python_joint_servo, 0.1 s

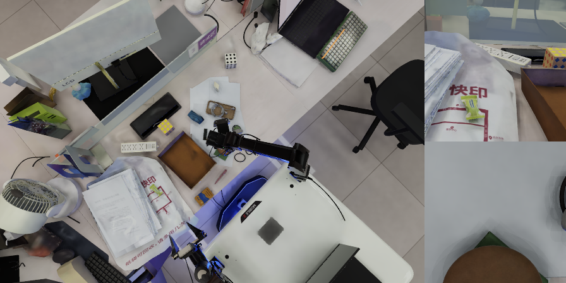R joints 26 111 91 -61 13 60, 378 -159 93, 19 -14 -97, -57 -82 0, 41. L joints -3 1 1 -2 7 -3, 241 264 171, 98 -18 -5, -18 -98 6, 88. Camera 307 0 1279, 9 -10 -99, -73 -69 0
right.servo_j([0.450, 1.945, 1.593, -1.066, 0.235, 1.054])
right.gripper.move(0.041)
left.servo_j([-0.048, 0.020, 0.024, -0.027, 0.126, -0.054])
left.gripper.move(0.088)

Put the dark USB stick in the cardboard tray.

right.servo_j([0.475, 2.054, 1.735, -1.120, 0.276, 1.174])
